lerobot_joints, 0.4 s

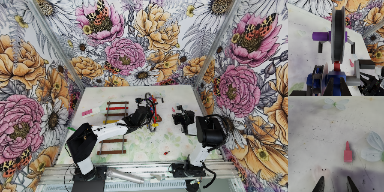R joints -8 104 27 41 -24 -11, 392 -291 31, 80 29 -53, 31 -95 -6, 33. L joints -52 104 66 10 -22 -47, 366 -68 177, 80 -42 -43, -15 -83 53, 10. Camera -98 -26 885, 63 -1 -77, -3 -100 0
{"right_j1.pos": -7.8, "right_j2.pos": 103.5, "right_j3.pos": 27.4, "right_j4.pos": 40.8, "right_j5.pos": -23.6, "right_j6.pos": -11.0, "right_grip.pos": 35, "left_j1.pos": -52.5, "left_j2.pos": 104.1, "left_j3.pos": 66.2, "left_j4.pos": 9.8, "left_j5.pos": -21.9, "left_j6.pos": -47.0, "left_grip.pos": 11}

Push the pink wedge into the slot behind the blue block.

{"right_j1.pos": -7.7, "right_j2.pos": 101.9, "right_j3.pos": 27.7, "right_j4.pos": 41.3, "right_j5.pos": -16.7, "right_j6.pos": -10.1, "right_grip.pos": 34, "left_j1.pos": -51.2, "left_j2.pos": 102.0, "left_j3.pos": 42.4, "left_j4.pos": 55.8, "left_j5.pos": -20.6, "left_j6.pos": -44.9, "left_grip.pos": 0}
